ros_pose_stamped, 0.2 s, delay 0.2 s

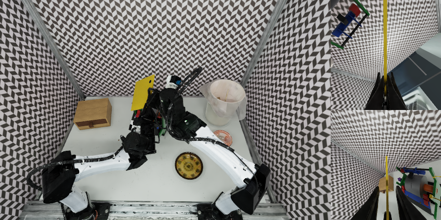R 380 -8 414, 88 43 -18, 21 -70 -68, 35. L 339 19 373, 97 7 24, -22 70 68, 4. Camera -103 -68 887, 63 2 -78, 1 -100 -1
right_pose: {position: {x: 0.3802, y: -0.0080, z: 0.4136}, orientation: {x: -0.760, y: 0.117, z: -0.524, w: 0.367}}
right_gripper: {position: 0.0347}
left_pose: {position: {x: 0.3394, y: 0.0191, z: 0.3731}, orientation: {x: 0.214, y: 0.577, z: 0.324, w: 0.719}}
left_gripper: {position: 0.0044}

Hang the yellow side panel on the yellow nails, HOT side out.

right_pose: {position: {x: 0.3897, y: -0.0033, z: 0.4167}, orientation: {x: -0.757, y: 0.111, z: -0.527, w: 0.369}}
right_gripper: {position: 0.0358}
left_gripper: {position: 0.0000}
